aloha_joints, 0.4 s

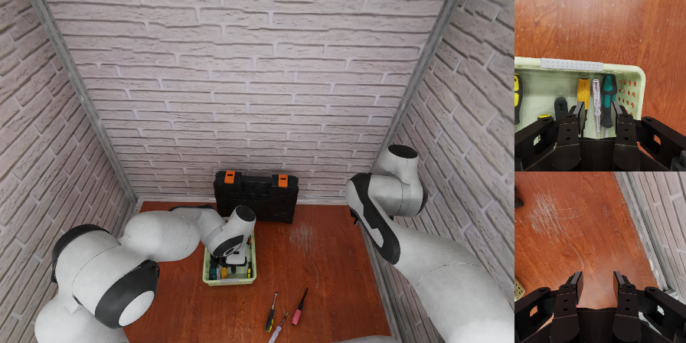R joints -34 -30 -21 -135 -11 106 -26, 390 -414 375, -1 0 -100, -42 -91 1, 36. L joints 14 6 11 -140 12 131 80, 358 76 115, -8 29 -95, -14 94 30, 32. Camera -121 -52 1157, 69 0 -73, 2 -100 1
[0.249, 0.111, 0.195, -2.439, 0.216, 2.293, 1.397, 0.37, -0.594, -0.518, -0.370, -2.354, -0.191, 1.855, -0.457, 0.42]

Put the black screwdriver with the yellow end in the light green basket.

[0.182, -0.029, 0.123, -2.530, 0.149, 2.316, 1.439, 0.37, -0.594, -0.518, -0.370, -2.354, -0.191, 1.855, -0.457, 0.42]
